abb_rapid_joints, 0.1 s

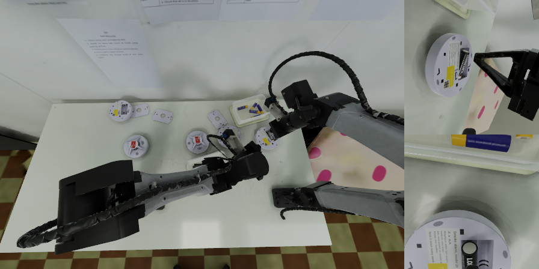R joints 17 85 54 -51 -2 -8, 259 -223 72, 13 8 -99, 43 -90 -2, 0. L joints -76 100 52 18 -22 -101, 175 -134 120, 55 -68 -48, 28 -39 88, 0. Camera 45 73 627, 34 -1 -94, -1 -100 1
T_ROB_R: MoveAbsJ [17.1,85.0,54.0,-50.7,-2.1,-7.9], vmax, fine, tool0;
T_ROB_R: g_MoveTo 0.0;
T_ROB_L: MoveAbsJ [-75.9,100.3,51.8,17.6,-21.7,-100.7], vmax, fine, tool0;
T_ROB_L: g_MoveTo 0.0;

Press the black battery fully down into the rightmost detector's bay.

T_ROB_R: MoveAbsJ [17.6,85.1,54.3,-51.9,-1.4,-7.3], vmax, fine, tool0;
